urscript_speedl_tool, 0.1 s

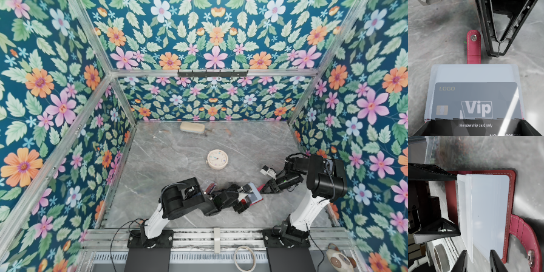R 307 867 313, -78 59 -19, 55 80 24, 24. L 212 888 298, 79 50 36, 41 1 -91, 84. Camera 911, 0 78 62, 100 0 0

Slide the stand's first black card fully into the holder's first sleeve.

speedl(in_tool([0.003, 0.003, 0.000, 0.00, 0.00, 0.00]), a=5) # right
rq_move(190) # right
speedl(in_tool([0.000, 0.000, 0.000, 0.00, 0.00, 0.00]), a=5) # left
rq_move(84) # left
